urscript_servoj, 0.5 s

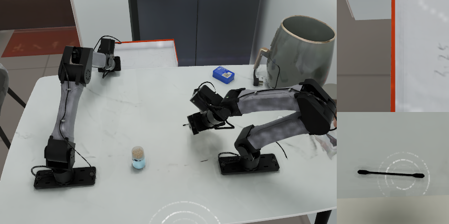R joints 56 47 21 -31 22 32, 162 -168 57, 57 21 -79, 32 -95 -2, 78. L joints -14 146 108 -2 -9 -10, 639 182 1, 77 -3 -64, -2 -100 3, 3. Camera -735 3 967, 73 -4 -68, -8 -100 -2
servoj([0.9814, 0.8152, 0.3668, -0.5482, 0.3774, 0.5584]) # right
rq_move(39) # right
servoj([-0.2380, 2.5412, 1.8771, -0.0309, -0.1542, -0.1760]) # left
rq_move(247) # left

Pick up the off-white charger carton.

servoj([0.9766, 0.8247, 0.3676, -0.5516, 0.3771, 0.5582]) # right
rq_move(45) # right
servoj([-0.2413, 2.5148, 1.8704, -0.0592, -0.1446, -0.1811]) # left
rq_move(253) # left
